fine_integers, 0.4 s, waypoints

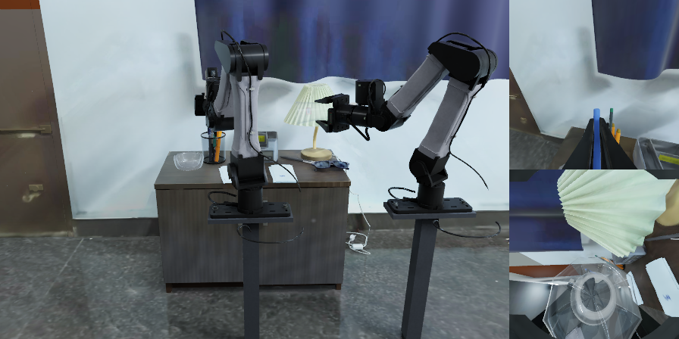R 298 7 379, 80 60 -8, -6 -6 -100, 60. L 415 351 400, 98 20 6, 20 -98 -5, 9. Camera -1026 257 691, 94 -4 -35, -4 -100 -1
29803,711,37931,-15273,7548,-7119,5958,41497,35100,39972,-20324,-1507,-21478,867

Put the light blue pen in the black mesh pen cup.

30287,871,39407,-14630,7616,-7372,4832,41703,35352,42466,-19272,-1133,-22410,176
